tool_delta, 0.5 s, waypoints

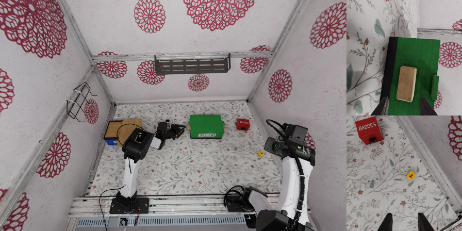R 473 663 332, 27 83 49, 87 1 -49, 31. L 47 837 565, 84 24 49, 21 -97 13, 39. Camera 888, -2 77 64, 100 3 0

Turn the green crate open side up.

R498502494500501501499 L503504515500503500499
